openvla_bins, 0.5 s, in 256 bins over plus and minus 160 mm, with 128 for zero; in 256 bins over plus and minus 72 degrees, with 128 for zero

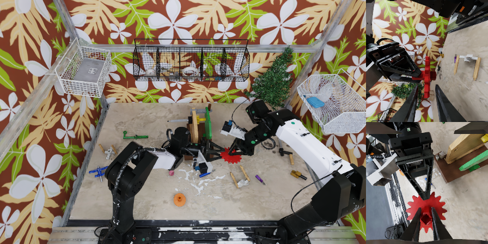R 197 117 764, -54 54 65, 35 -55 75, 20. L 158 129 785, 99 13 -4, -7 80 59, 29. Camera 874, 0 -64 -77

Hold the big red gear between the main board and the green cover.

128 128 128 128 128 128 0 129 128 128 128 128 128 81
